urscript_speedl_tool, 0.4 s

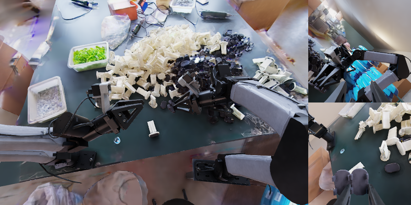R 68 491 262, -88 47 6, 30 46 83, 29. L -62 354 190, 89 -31 33, 5 -67 -74, 39. Camera 628, -4 87 49, 100 5 0

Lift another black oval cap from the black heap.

speedl(in_tool([-0.072, 0.073, 0.031, -0.47, -0.45, -0.17]), a=5) # right
rq_move(193) # right
speedl(in_tool([0.000, -0.001, 0.000, 0.00, 0.00, 0.00]), a=5) # left
rq_move(147) # left
